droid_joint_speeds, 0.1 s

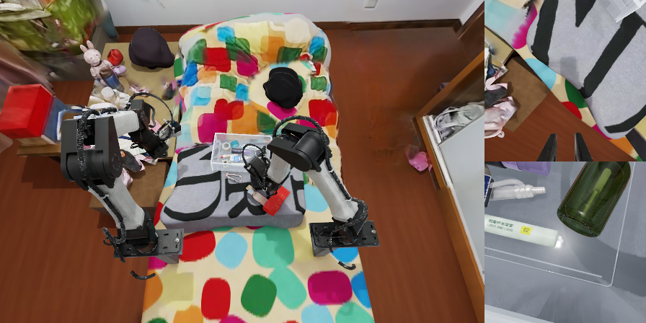R joints 48 137 47 25 20 36, 292 -74 12, 52 6 -85, 13 -99 0, 19. L joints 3 104 59 -39 10 53, 326 300 174, 12 -16 -98, -77 -64 1, 16. Camera -174 21 996, 48 -2 -88, -4 -100 0

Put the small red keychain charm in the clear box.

[0.07, -0.12, -0.11, -0.03, 0.03, 0.06, 0.92, 0.00, 0.00, 0.00, 0.00, 0.00, 0.00, 0.83]
